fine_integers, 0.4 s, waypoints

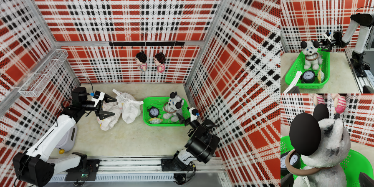R 309 -386 160, 89 45 -4, 46 -89 4, 91. L 234 81 345, -1 -100 -9, -100 1 1, 91. Camera -125 -64 887, 64 -1 -77, -1 -100 0
30934,-38589,15962,-20052,-5274,-19478,9091,23447,8109,34516,12751,-12726,11522,9121

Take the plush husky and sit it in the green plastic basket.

29557,-38507,15432,-20105,-4798,-18827,9199,23483,8108,34487,12772,-12719,11522,9176
